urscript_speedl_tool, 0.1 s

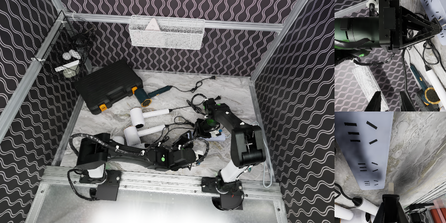R 162 911 391, -43 89 -12, 5 -11 -99, 13. L 105 794 347, 40 31 86, -45 88 -11, 26. Camera 988, 1 86 51, 100 -1 0

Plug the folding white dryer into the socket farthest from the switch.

speedl(in_tool([-0.059, -0.084, -0.032, 0.32, -0.05, 0.08]), a=5) # right
rq_move(255) # right
speedl(in_tool([-0.090, 0.000, 0.000, -0.29, 0.06, -0.66]), a=5) # left
rq_move(183) # left
